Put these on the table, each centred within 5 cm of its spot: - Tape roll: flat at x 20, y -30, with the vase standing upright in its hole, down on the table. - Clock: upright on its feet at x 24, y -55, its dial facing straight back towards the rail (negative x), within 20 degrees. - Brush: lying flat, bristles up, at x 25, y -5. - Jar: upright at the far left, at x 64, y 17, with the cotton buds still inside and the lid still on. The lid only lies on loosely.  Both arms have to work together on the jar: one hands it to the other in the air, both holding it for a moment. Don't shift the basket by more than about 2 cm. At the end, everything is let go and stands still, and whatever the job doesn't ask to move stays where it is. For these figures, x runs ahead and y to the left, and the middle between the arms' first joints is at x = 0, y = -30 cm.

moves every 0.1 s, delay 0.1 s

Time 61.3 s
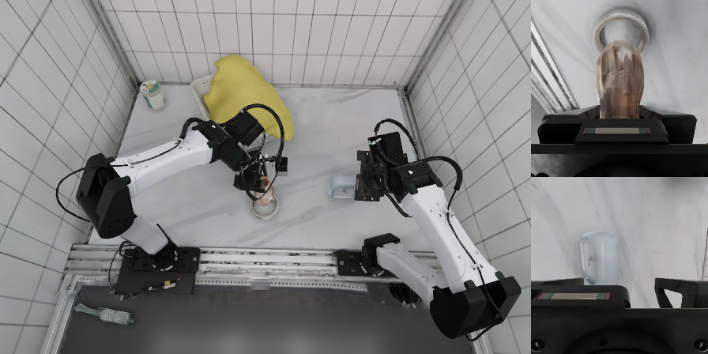C560 R566675353494584553507447584085 L497677347548587493513501599044

L499502500
L499503499
L499503499
L499502499
L498503499
L498502499
L503507503501500499490
L507510508503500497490
L507516507503500497490
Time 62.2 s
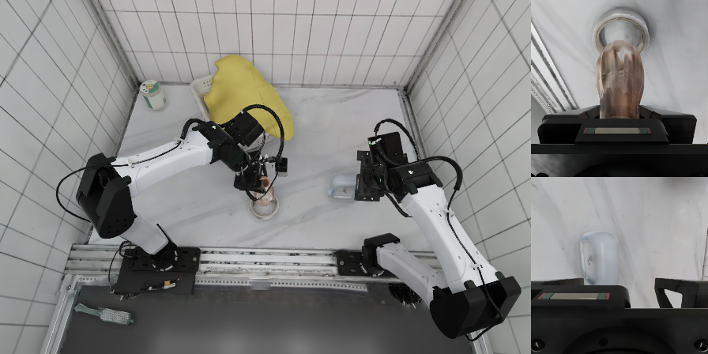C560 R566675353494584553507447584085 L498678347549587493513501599044

L505519505502500498490
L500518500500500500490
L496517497499500502490
L497510498
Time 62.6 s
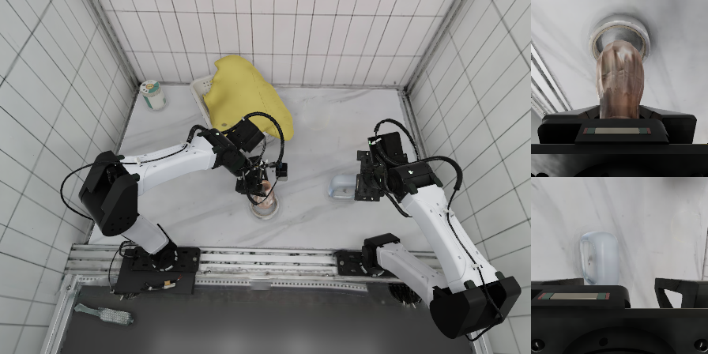C560 R566675353494584553507447584085 L498685347548587493513501599044

L498505499
hold
hold
hold
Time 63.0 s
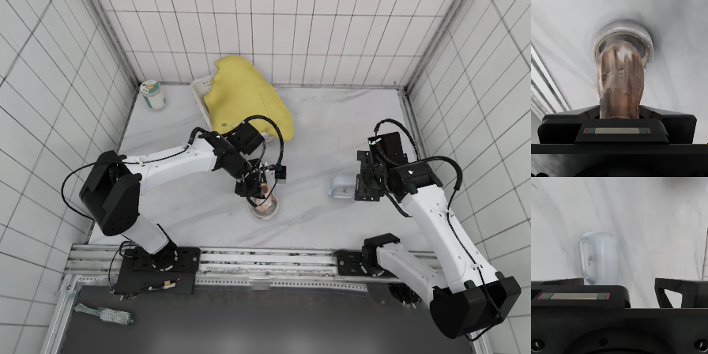C560 R566675353494584553507447584085 L497687347548588492513502599044

hold
L499504500
L499508501
L499508501500500500535
L501505501500500500535
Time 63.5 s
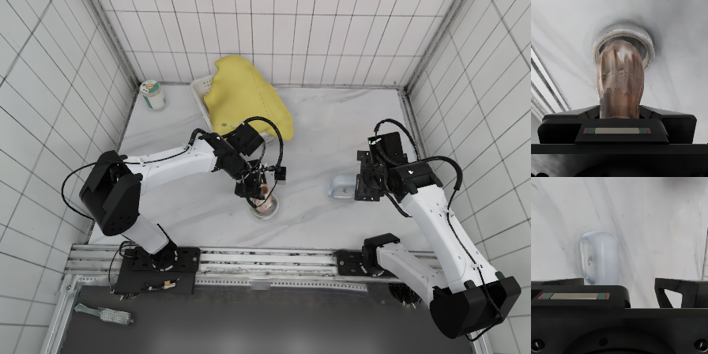C560 R566675353494584553507447584085 L497688346548588492513502599046

L501502502500500500531
L500502500
L484494487493500506500
L468484475486500511500
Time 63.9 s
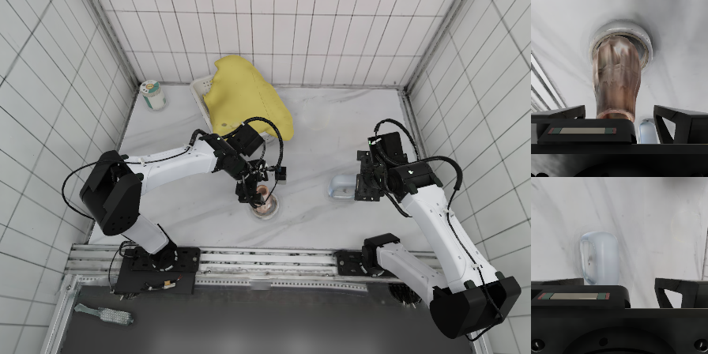C560 R566675353494584553507447584085 L497688347548587492513501599078

L451470474483493510500
L441456480483486507500
L426464483483476506500
L418478481481471507500
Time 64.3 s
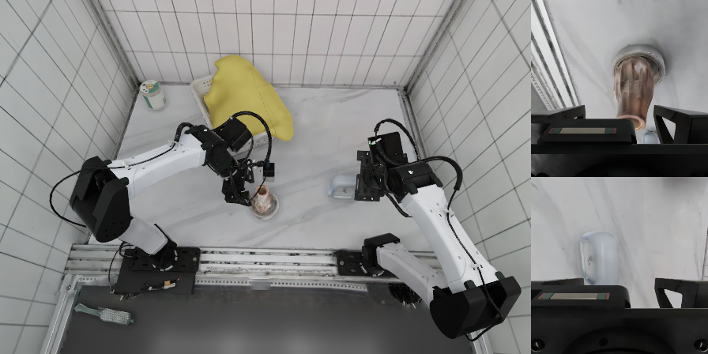C560 R566675353494584553507447584085 L485681344543589486503514599078

L411496474479468510493
L409507466477467512493
L413511463478467513493
L418511464481468513500
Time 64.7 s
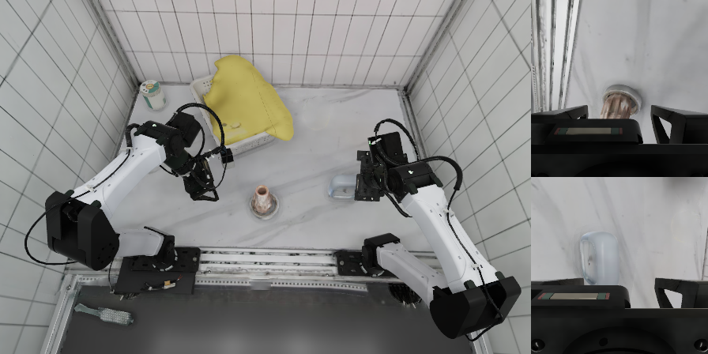C560 R566675353494584553507447584085 L458678343543590490465527590072

L423513464483468514500
L428514464483469514500
L435514462483468513495
L440514461483468512495
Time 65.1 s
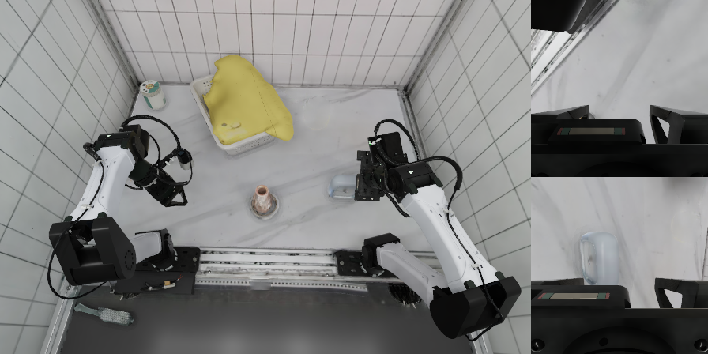C560 R566675353494584553507447584085 L433682339537593496429531563068

L447513458483467510495
L452512456482466509500
L459511454482466507500
L464511452482465505500
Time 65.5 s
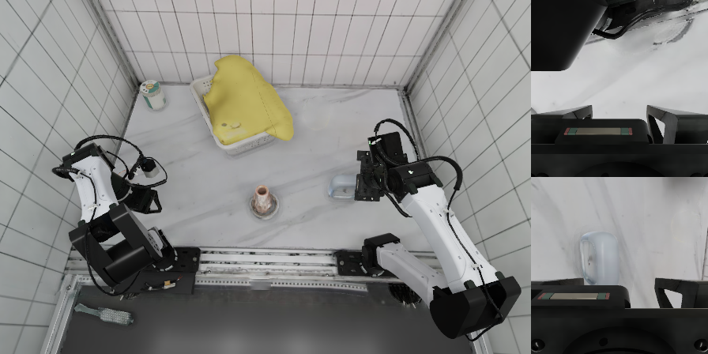C560 R566675353494584553507447584085 L414686332528596501407527524063

L468511450482464503500
L471512450482463501500
L474512447482463500500
L477512445482463499500
